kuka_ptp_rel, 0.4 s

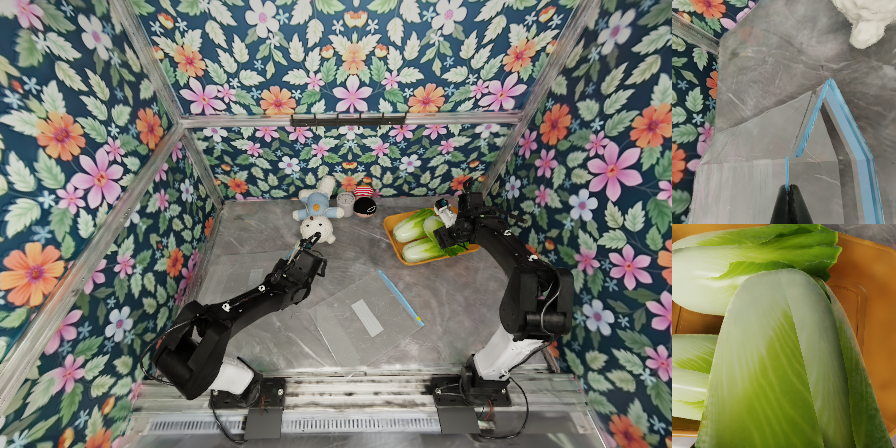R joints -3 99 77 -35 -2 -25, 440 -316 146, 53 2 -85, 34 -92 20, 68. L joints -34 82 45 -19 -47 2, 335 229 131, 72 41 -56, -6 -77 -64, 2. Camera -124 52 890, 64 1 -77, 0 -100 -1

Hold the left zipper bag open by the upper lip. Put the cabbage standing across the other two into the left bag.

R: PTP_REL {A1 3.91, A2 -2.15, A3 0.95, A4 -6.22, A5 -3.74, A6 0.85}
R: GRIP(63.0)
L: PTP_REL {A1 -0.31, A2 -10.21, A3 -3.59, A4 -3.97, A5 4.04, A6 1.45}
L: GRIP(0.0)
